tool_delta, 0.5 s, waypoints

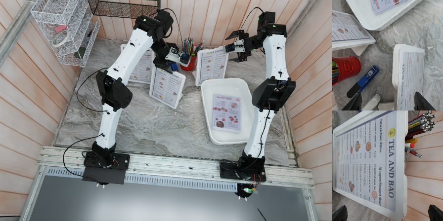R 317 705 695, -55 73 40, -22 -59 78, 94. L 43 678 567, 47 88 2, -46 27 -85, 60. Camera 921, 2 89 46, 100 -2 0

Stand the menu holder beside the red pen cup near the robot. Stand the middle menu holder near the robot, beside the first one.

R500501499499499500500 L507509504494505500499
